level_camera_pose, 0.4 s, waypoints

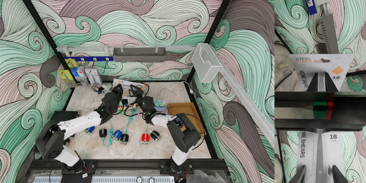R -50 601 527, -58 -18 80, 28 -96 -1, 46. L -125 578 529, 12 3 99, 29 -96 -1, 12. Camera 883, -1 77 64, 100 1 0
R487650382442482580528404499046 L469644382512503599529404499012

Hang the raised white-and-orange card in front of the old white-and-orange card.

R500652373443482580528404499046 L464642387511503599536407499006
